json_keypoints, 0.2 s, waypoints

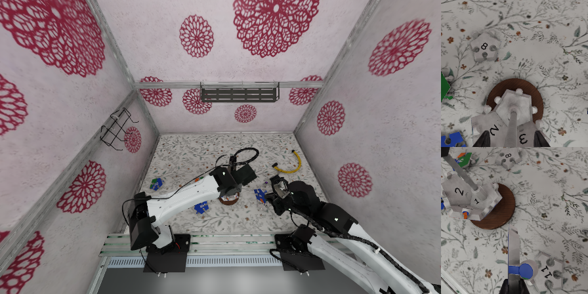R 160 -156 179, 49 51 -71, 57 -80 -19, 8. L 234 12 194, 53 -7 -84, -16 -99 -1, 37. Camera -56 59 799, 64 0 -77, 0 -100 0
{"right": {"points": [100.6, -217.2, 263.8, 151.6, -144.5, 181.9, 167.7, -167.4, 176.6]}, "left": {"points": [170.3, 20.7, 295.2, 229.5, -16.5, 193.6, 238.5, 40.2, 194.3]}}

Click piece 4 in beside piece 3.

{"right": {"points": [100.6, -217.1, 264.0, 153.8, -147.8, 181.2, 165.1, -163.9, 177.4]}, "left": {"points": [170.3, 20.7, 295.2, 229.8, -13.7, 193.6, 238.0, 37.3, 194.2]}}
